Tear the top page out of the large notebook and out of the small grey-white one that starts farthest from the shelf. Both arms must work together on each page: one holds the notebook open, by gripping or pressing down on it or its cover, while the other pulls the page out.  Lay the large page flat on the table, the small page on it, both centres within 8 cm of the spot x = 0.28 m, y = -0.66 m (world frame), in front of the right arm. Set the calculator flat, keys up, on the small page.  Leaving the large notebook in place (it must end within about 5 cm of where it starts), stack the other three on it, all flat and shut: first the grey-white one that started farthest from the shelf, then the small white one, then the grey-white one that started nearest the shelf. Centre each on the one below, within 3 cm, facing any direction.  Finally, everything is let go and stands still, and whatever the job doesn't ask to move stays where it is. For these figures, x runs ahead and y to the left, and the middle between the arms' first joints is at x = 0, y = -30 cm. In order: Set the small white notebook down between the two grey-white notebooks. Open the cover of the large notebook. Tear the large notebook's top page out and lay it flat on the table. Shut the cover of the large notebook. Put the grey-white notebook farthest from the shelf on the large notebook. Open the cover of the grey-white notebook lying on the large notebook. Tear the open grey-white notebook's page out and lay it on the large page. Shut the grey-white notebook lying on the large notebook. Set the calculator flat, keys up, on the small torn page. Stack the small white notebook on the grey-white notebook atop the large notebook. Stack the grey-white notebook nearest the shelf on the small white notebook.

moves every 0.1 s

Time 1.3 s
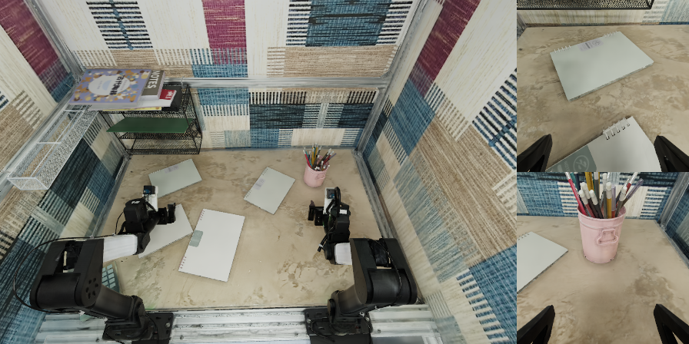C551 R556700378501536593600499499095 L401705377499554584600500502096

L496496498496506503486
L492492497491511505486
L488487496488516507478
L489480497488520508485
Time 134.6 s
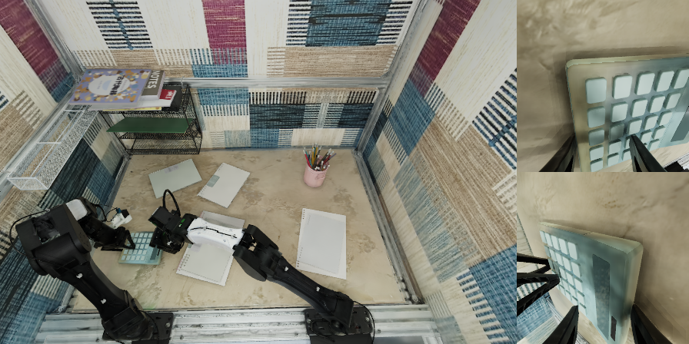C551 R400718341435576500575565492050 L374722339535594493594465500050

R492496500502500503500 L500503505
R499499500502500503500 L500500503
R507501501502500503500 L500497500503500500500
R507500500502500503500 L500496502503500500500
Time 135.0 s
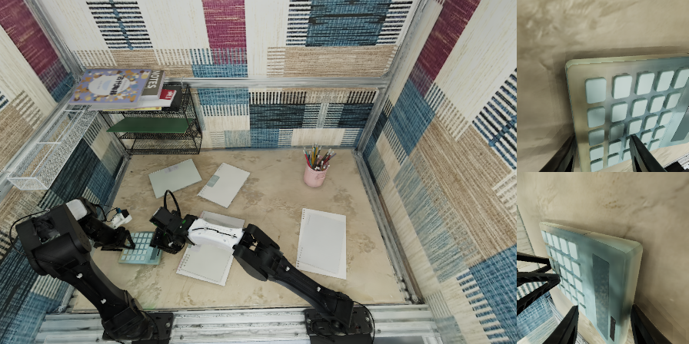C551 R400718340433574501574567493050 L374722339535594493594465499050

R507499499 L501495505503501500500
R507499499 L501495508503501499500
R506499499 L501495510503501499500
R507500499 L501496509
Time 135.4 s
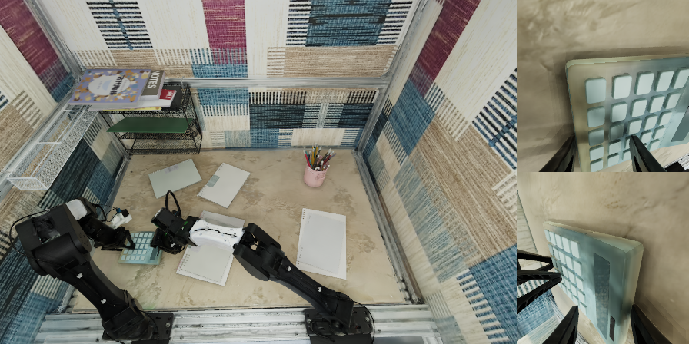C551 R400717340431573502572569494050 L374722339535594494594465499050

R507500499 L501497509
R508506499499500497500 L500499507
R509510498499500496500 L501501506501500500500
R509511498499500495500 L501501505
R507511498499500495500 L501501505
R506511499499500495500 L501501505
R504509498499500496500 L504501505501500497500
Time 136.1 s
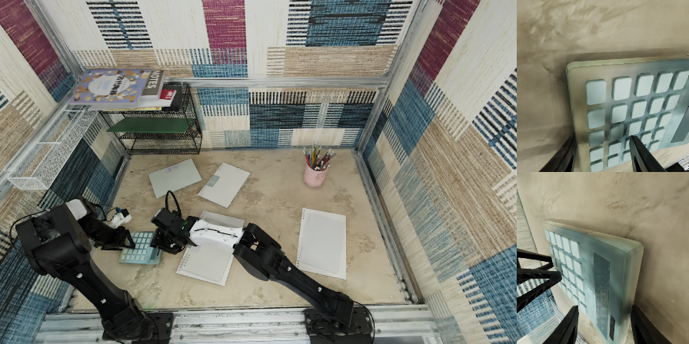C551 R400717340431573502572569494050 L374722340535594494594465499050

R502507496499499497500 L506500505501500495500
R501506496 L508500505501500494500
R500504495499499499500 L510499505502500492500
R499502494499498500500 L513499505502500490500
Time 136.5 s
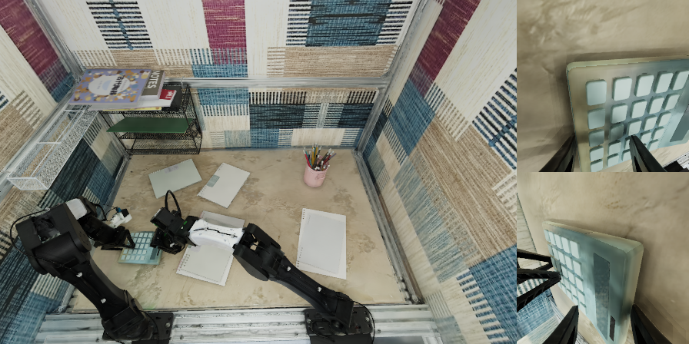C551 R400718341432573501573568494050 L374722340536593493593464500050

R499502494 L513499505502500490500
R499502495 L513499505502500491500
R499502495 L513499505503500492500
R499502495 L513499505503500492500
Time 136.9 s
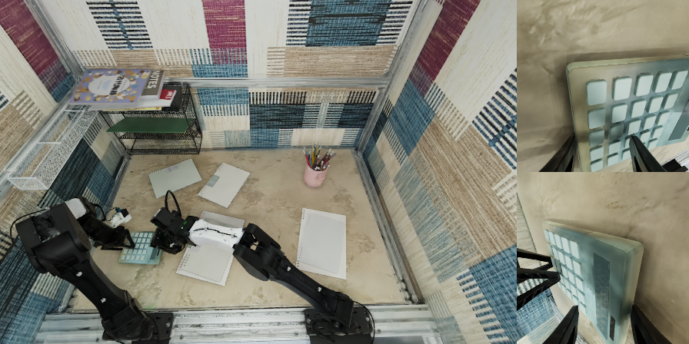C551 R400718341432573501573568494050 L374722340537593493593463500050

R499502495 L513499505503500492500
R499502495 L513499505503500492500
R499502495 L513499505503500492500
R499502495 L513499505503500492500
R499502495 L513499505503500492500
R499502495 L513499505503500492500
R499502496 L513499505503500492500
R499502496 L513499503503500492500
R498503495 L512499500503500492500
R494498493500498501500 L518498500502499487500
R490493491500497503500 L523497501502499482500
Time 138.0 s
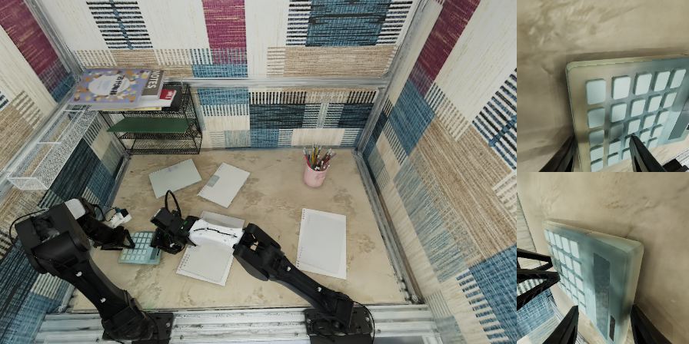C551 R400718340432573501573568494050 L374722340538592494592461499050

R491493491500497503500 L523497501501499483500
R491494491501497503500 L523497501501499484500
R489488492501497505500 L524496501501499486500
R487483492501497506500 L524495502502499487500
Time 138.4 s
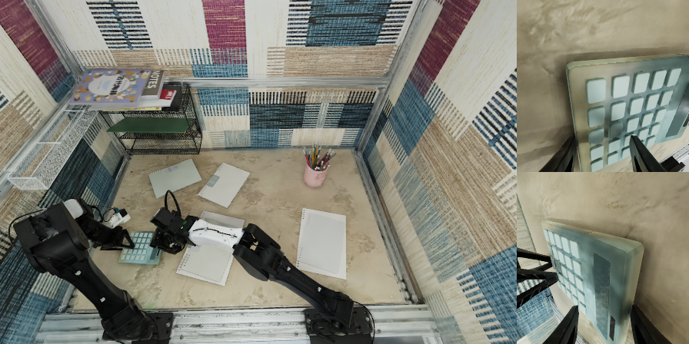C551 R400718340432573501573568494050 L374722340541591494591459499051

R486473492501497507500 L524492502502499487500
R486466492502497507500 L524489502502499487500
R486462493502497508500 L524488503502499487500
R485460497502497509500 L524485502501499487500
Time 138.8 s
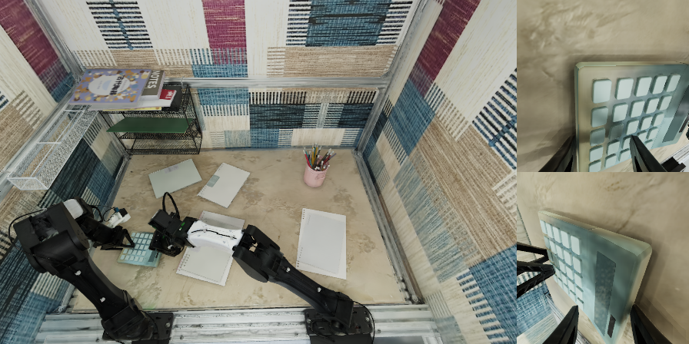C551 R400718337434575499575566494050 L374722340542591495591458498051

R485457502502498510500 L524482501500499487500
R486453505503499510500 L523478500500499487500
R486451507503499511500 L523474498499499488500
R487450508503500510500 L524471496498499488500
